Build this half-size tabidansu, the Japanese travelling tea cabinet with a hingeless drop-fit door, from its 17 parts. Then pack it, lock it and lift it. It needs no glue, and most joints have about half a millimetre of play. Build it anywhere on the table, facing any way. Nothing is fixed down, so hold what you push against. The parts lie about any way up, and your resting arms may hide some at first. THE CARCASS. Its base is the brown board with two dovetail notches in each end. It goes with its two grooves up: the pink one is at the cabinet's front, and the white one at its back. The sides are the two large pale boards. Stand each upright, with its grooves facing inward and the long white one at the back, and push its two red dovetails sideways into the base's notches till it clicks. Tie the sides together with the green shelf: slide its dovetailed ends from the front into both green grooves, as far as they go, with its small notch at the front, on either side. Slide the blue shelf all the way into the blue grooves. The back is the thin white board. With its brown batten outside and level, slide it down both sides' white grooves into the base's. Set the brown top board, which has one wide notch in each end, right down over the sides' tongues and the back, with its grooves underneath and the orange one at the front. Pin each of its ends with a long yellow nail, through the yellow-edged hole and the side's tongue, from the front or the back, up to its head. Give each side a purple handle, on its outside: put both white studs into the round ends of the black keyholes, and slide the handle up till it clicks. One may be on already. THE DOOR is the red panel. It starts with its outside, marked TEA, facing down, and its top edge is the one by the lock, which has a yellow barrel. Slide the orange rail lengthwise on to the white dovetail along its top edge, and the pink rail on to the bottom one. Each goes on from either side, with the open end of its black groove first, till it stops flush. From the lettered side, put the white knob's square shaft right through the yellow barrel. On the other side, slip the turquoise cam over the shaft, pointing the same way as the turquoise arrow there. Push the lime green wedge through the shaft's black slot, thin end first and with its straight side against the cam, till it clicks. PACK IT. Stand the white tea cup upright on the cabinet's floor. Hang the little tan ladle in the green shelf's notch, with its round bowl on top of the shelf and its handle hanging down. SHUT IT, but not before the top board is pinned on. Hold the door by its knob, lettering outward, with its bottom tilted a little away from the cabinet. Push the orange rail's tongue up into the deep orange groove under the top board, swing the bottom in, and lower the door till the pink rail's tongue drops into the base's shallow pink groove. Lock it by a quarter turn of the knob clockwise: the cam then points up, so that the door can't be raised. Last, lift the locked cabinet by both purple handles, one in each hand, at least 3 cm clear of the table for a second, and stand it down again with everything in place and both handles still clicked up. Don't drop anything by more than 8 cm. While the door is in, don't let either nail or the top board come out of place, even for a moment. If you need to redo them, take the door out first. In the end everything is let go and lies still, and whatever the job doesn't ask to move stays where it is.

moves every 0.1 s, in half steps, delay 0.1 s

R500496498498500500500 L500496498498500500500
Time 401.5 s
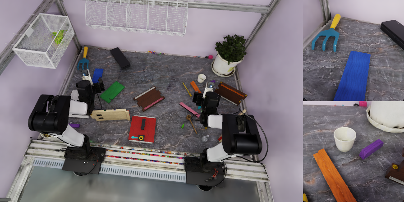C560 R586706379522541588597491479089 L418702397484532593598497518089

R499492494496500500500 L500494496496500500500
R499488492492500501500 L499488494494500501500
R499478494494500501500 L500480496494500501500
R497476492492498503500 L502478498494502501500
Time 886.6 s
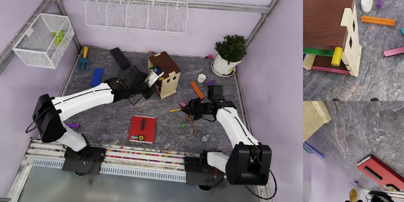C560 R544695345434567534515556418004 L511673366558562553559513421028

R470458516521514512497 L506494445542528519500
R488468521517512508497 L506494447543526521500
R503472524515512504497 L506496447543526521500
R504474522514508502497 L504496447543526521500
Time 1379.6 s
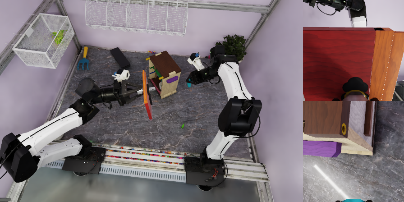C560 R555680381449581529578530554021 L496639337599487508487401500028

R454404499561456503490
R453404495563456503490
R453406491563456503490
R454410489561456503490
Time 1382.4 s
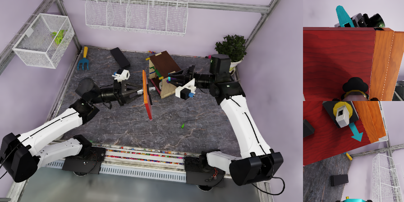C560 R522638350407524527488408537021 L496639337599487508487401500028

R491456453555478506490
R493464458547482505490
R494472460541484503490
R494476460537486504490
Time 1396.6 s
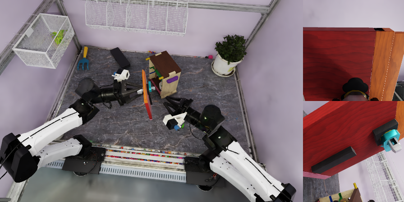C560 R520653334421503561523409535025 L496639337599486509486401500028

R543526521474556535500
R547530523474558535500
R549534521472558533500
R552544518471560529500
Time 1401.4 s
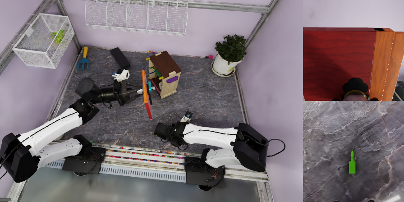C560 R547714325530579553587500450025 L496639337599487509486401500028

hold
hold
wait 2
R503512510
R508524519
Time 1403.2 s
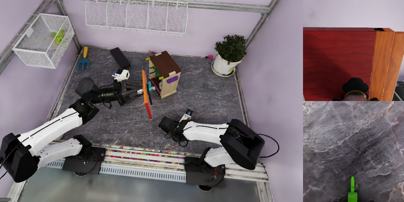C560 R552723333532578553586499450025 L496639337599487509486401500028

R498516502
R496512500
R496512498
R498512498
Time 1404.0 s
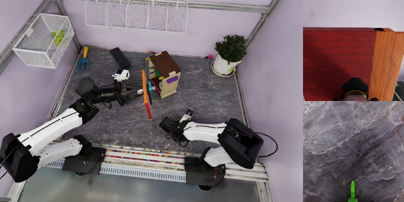C560 R552725334531578554587500450025 L496639337599487509486401500028

R498504498
hold
hold
R502502498498500500475
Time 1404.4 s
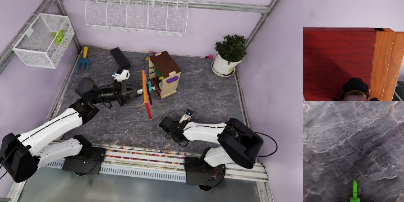C560 R551726334530579554587501450025 L496639337599487509486401500028

R502502498498500498475
R500502498498500498491
R502500498498500498493
R502500498498500498493
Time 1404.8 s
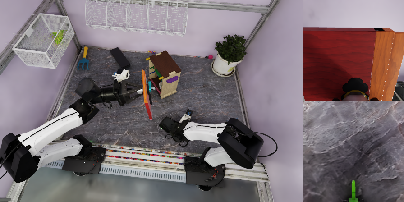C560 R551726334530579554587501450008 L496639337599487509486401500028

R500500498498500498493
R502500498
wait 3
R493484495496500502493
R487468493495500507493
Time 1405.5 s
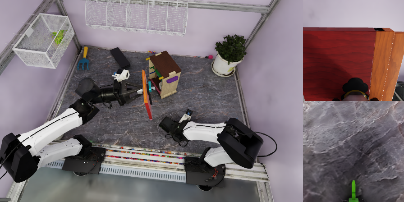C560 R552726333530579553587500450008 L496639337599487509486401500028

R460460502498498522493
R436456517506498540493
R420450525510498551493
R411446528512498555493
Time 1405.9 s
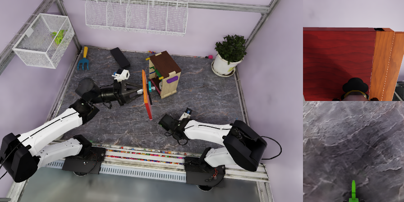C560 R547722333523583550587505451008 L496639337599487509486401500028

R405432533515498561493
R405420535517498562493
R407408535517498564493
R411400536517498564493
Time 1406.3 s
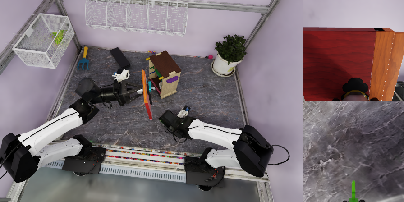C560 R537716334503586551584526453008 L496639337599487509486401500028

R415392534519496564493
R417384529519494564493
R420374525521490564493
R422366525523490564493
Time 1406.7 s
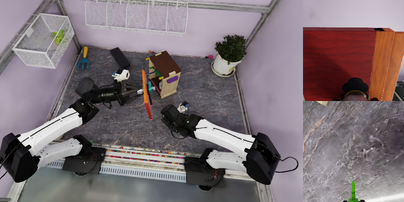C560 R527705337480582554576548456008 L496639337599487509486401500028

R428356520525488564493
R433350516525486564493
R439340511527486563493
R444332506527484563493
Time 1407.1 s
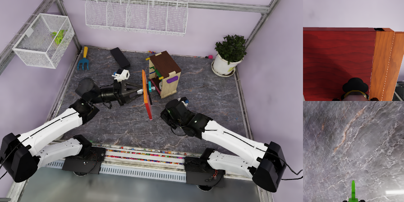C560 R519691337458571556564567463008 L496639337599487509486401500028

R451326497529482563493
R459322493531482563493
R467358496528486549493
R475354489528484549493
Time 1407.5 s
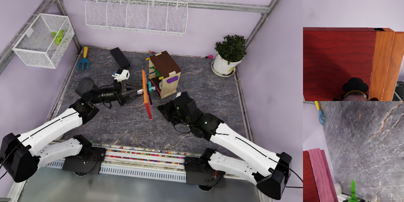C560 R514673336439555557549583472008 L496639337599487509486401500028

R480346482530484551493
R487324471534482555493
R490344479534486549493
R495344474533484547493
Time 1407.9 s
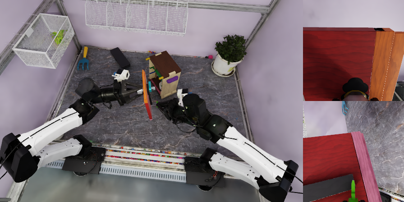C560 R512660333427541555537591481008 L496639337599487509486401500028

R504358479533490543493
R512354479535494540493
R504370483532496537493
R497396488527498529493
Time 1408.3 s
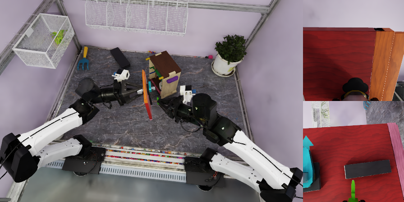C560 R513648330421527554526596490008 L496639337599487509486401500028

R487422493521498524493
R483434494518498520493
R483434496518500520493
R492434499518502520493
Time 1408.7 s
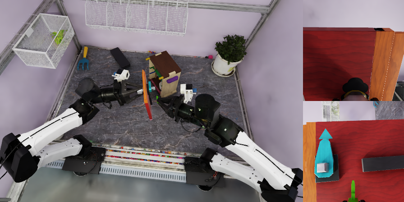C560 R511645329418523553523597493008 L496639337599487509486401500028

R498432502518502520493
R502432504518504520493
R502430502518502520493
R502430502518502520493
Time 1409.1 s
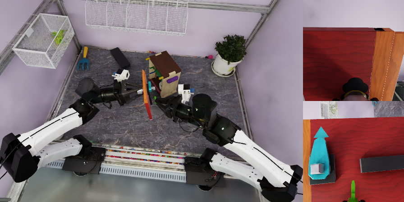C560 R510645329418524553524597493008 L496639337599487509486401500028

R504434500516502520493
R504446500514502517493
R502464500509502511493
R500480500507500505493
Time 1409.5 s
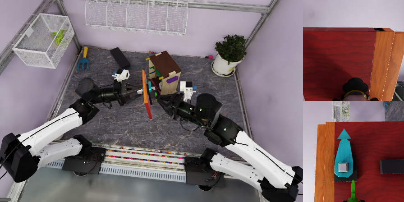C560 R510639329418515555517599499008 L496639337599487509486401500028

R498494500
R498504500
R498506500
R498508498
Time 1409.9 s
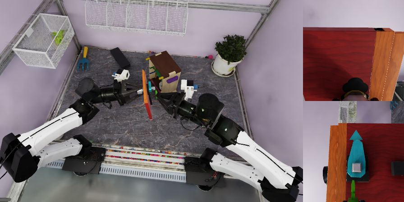C560 R510636329418512555515599501008 L496639337599487509486401500028

R498508500
R498508500
R498508500
R498508500
R498508500
R498506500
R500506500
R500506500
R500504500
R500506500
R500506500
R500504500
R500504500
R494506501
R490506501
R484508504
R482506504
R487502506
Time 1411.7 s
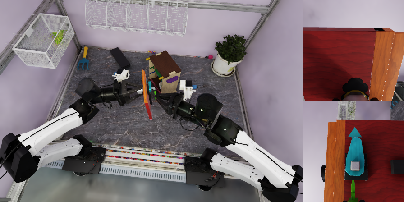C560 R509637329417513554516599501008 L496639337599487509486401500028

R491498507
R495494507
R497490506503504506493
R496488504503504506493
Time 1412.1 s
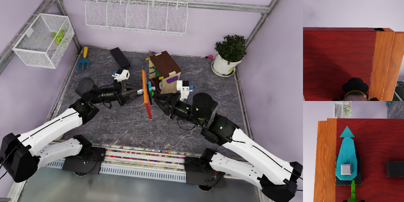C560 R507639330417515554518598500008 L496639337599487509486401500028

R496490504
R498492504
R500490504
R500492504
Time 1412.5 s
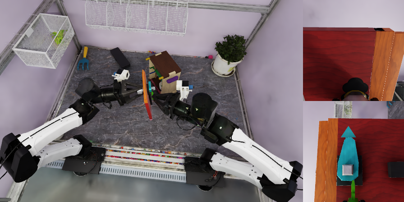C560 R507639330417515554517598500008 L496639337599487509486401500028

R500494502
R500496502
hold
hold
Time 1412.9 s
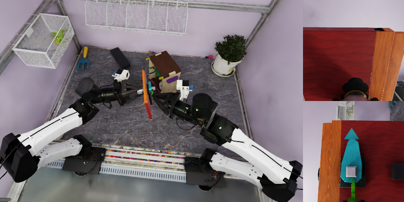C560 R506638330417513555516599501008 L496639337599487509486401500028

hold
hold
hold
R500500502
R500500504
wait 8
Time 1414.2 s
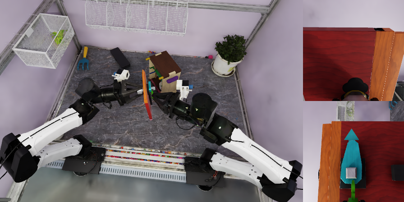C560 R506638330418513555515599500008 L496639337599487509486401500028

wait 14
R500498502
R500498504
R499498506
R498498504
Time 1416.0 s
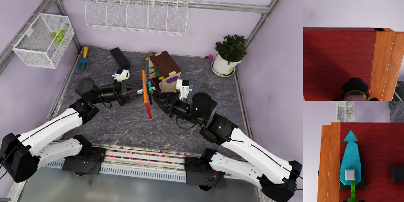C560 R506638331418513555516599500008 L496639337599487509486401500028

R498498504
R498498504
R498496504
R498496504
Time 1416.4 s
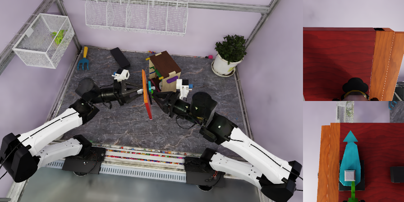C560 R506638331417513555515599500008 L496639338599486509486401500028

R498494504
R499496506
R501496506
R501496508
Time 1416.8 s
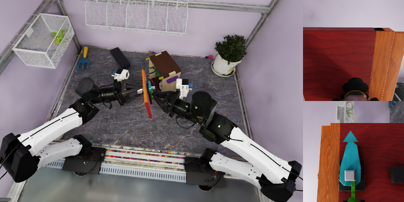C560 R506638332417513555516599500008 L496639338599486510486401500028

R499498508
R499496510
R499494512
R501492512
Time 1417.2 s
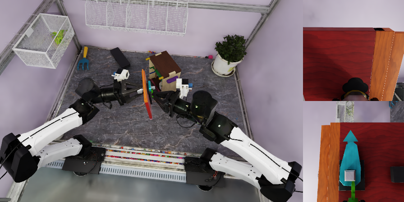C560 R506638332416513553515599500008 L496639338599486510486401500028

R500500500500500500493
L502500496
L502500496
R498504502 L502500496
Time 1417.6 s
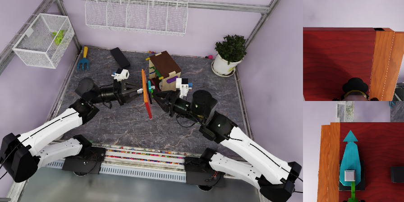C560 R506638332416513553515599500008 L496639338599486510486401500028

R498504498 L502500496
R499502494 L502500496
R501500492 L502500496
R501500490502504498493 L502500496
R501500492
R502500496
hold
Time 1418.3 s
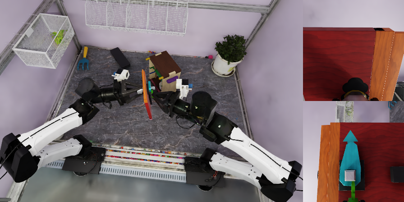C560 R506638331417514554516599500008 L496639338599487509486401500028

R500500500
R500500502
R500500504
R498500504
R498498502
R498496502
R500494500
R500494500
R500494500
R500494502
R500494502
R500494500
R500494500
R500494500
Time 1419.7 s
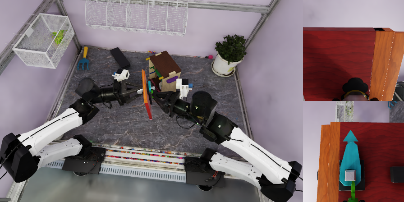C560 R506638331417514554516599500008 L496639338599486509486401500028

R500494500
R500496498
R500496498
hold
hold
hold
R500498500
R498498498502500502493
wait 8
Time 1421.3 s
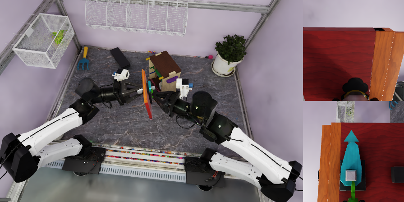C560 R506638331417513555516599501008 L496639338599486509486401500028

R498506498 L498502504
R497508494 L499502506
R497508494498494498493 L499502506
R497508494498496496493 L499502506
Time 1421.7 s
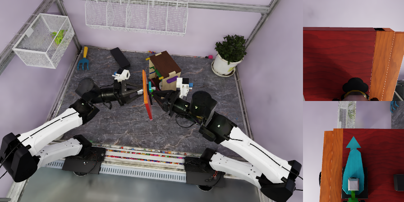C560 R506637332418512556515599502008 L496639337599486508486401500028

R499508494498496496493 L499502506
R500508496498496498493 L499502506
R500508498496496498493 L498502504
R500508500496496498493 L498502504
R500508502 L498502504
R500508504 L498502504
R498508504 L498502504
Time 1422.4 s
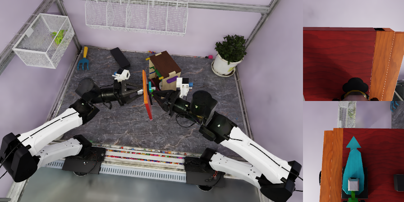C560 R506637332417512555515599502008 L496639337599486508486401500028

R499506506 L498502504
R498506504 L498500504
R500504502
R500504500
